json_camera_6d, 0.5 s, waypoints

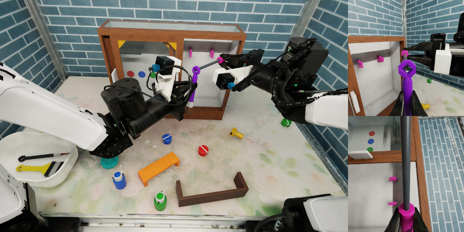R 140 -159 504, -67 -51 53, 5 -75 -66, 18. L 46 -80 466, 76 -53 37, 64 53 -56, 12. Camera 522, 3 -74 -68
{"right": {"position": [0.140, -0.159, 0.504], "rotation": [-0.737, 0.418, -0.532, 0.053, -0.749, -0.661], "gripper": 0.018}, "left": {"position": [0.046, -0.080, 0.466], "rotation": [-0.100, -0.663, -0.742, 0.643, 0.527, -0.556], "gripper": 0.012}}

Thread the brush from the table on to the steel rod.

{"right": {"position": [0.131, -0.155, 0.501], "rotation": [-0.714, 0.430, -0.552, 0.052, -0.754, -0.654], "gripper": 0.004}, "left": {"position": [0.048, -0.080, 0.470], "rotation": [-0.101, -0.663, -0.742, 0.639, 0.528, -0.560], "gripper": 0.000}}
